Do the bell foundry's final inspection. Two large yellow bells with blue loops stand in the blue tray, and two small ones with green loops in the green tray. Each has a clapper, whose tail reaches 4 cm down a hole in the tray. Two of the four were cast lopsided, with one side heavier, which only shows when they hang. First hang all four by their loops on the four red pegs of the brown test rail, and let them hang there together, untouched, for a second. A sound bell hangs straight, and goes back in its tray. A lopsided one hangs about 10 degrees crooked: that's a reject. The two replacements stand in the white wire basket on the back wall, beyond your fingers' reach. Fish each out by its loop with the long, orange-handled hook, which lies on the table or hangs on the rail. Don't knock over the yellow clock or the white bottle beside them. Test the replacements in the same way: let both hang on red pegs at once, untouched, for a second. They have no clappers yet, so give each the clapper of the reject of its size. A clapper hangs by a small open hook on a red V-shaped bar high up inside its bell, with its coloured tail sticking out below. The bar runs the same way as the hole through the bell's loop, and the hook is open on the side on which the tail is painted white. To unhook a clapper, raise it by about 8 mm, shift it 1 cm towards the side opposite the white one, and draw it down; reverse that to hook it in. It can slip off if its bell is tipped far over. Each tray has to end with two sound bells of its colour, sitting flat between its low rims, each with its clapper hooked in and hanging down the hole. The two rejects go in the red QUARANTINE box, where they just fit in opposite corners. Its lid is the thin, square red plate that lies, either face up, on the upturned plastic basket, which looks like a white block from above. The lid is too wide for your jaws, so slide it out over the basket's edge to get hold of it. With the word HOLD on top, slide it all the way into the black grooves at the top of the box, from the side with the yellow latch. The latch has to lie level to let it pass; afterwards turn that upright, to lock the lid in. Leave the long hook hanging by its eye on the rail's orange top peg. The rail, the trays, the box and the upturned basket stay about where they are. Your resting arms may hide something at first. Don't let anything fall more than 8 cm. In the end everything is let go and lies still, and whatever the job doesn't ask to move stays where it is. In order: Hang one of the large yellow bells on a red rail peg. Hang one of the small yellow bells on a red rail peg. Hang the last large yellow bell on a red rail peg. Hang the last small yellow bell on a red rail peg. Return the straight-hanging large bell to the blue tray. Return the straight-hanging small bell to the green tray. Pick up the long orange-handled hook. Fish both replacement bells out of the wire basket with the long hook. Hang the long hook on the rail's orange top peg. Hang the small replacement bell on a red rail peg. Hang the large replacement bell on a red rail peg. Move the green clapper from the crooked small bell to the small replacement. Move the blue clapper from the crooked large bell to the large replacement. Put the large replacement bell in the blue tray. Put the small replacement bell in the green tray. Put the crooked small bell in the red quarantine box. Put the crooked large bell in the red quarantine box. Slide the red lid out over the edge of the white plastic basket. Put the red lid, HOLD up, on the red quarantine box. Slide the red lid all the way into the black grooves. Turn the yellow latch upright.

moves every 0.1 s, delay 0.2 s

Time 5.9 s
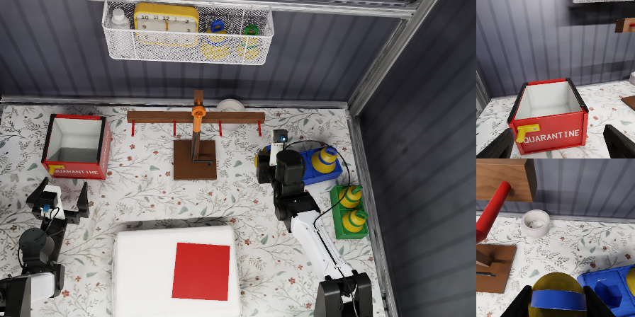C565 R551758375489555583599501513052 L422764350508499600599507492092

R493466499507501502490
R492465499508500502490
R493465500508500502490
R493465500508500502490
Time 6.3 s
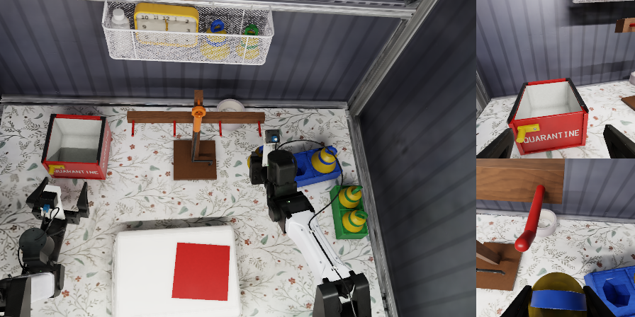C565 R547757374488556582599500514052 L422764350508499600599507492092

R494465500508500502490
R493465501508500502490
R496466501508500502490
R498466501508501502490
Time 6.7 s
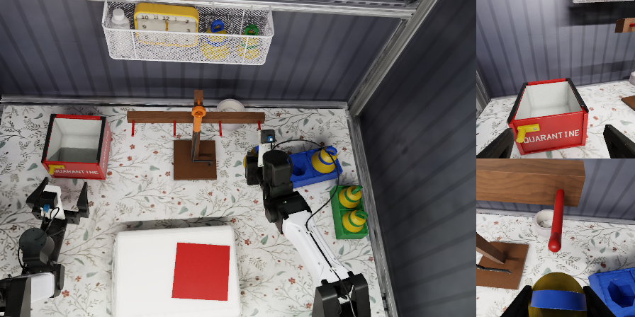C565 R544757374487556582599500516052 L422764350508499600599507492092

R501468502508501502490
R502468502508501502490
R502468502508501502490
R502468502508501502490
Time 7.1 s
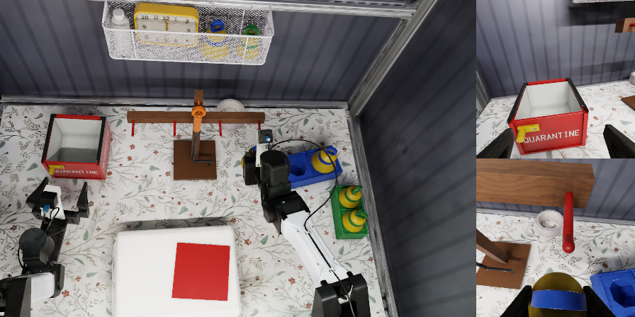C565 R543756373487556582599500516052 L422764350508499600599507492092

R501470502507501502490
R501479502505501502490
R501491501
R500503500
